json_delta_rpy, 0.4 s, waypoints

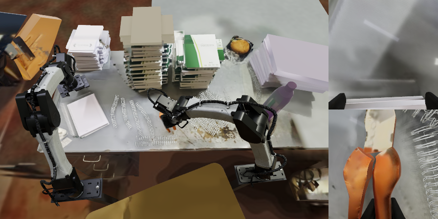R 274 -30 32, 29 12 -95, 38 -93 0, 18. L 486 437 51, 24 8 -97, 40 -91 2, 94. Camera -144 24 911, 48 -3 -88, -9 -100 -1

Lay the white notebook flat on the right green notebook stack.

{"right": {"position": {"x": 7.3, "y": 14.9, "z": 13.1}, "rotation": {"roll": 2.7, "pitch": -2.7, "yaw": -1.3}, "grip": 0.01}, "left": {"position": {"x": 0.8, "y": 3.1, "z": -12.5}, "rotation": {"roll": 1.0, "pitch": 0.5, "yaw": 1.0}}}
